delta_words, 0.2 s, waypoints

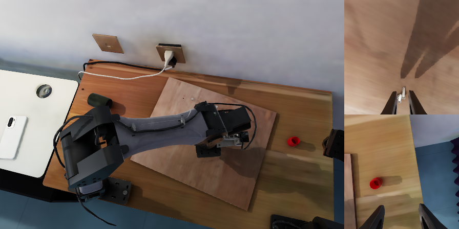R 374 613 114, 12 95 30, 93 0 -37, 51. L 41 702 142, 4 100 1, 5 1 -100, 18. Camera 738, -9 94 33, 100 10 0

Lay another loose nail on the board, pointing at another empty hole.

R right 0 tipaway 0 open 1 L left 2 down 2 tipaway 0 open 1
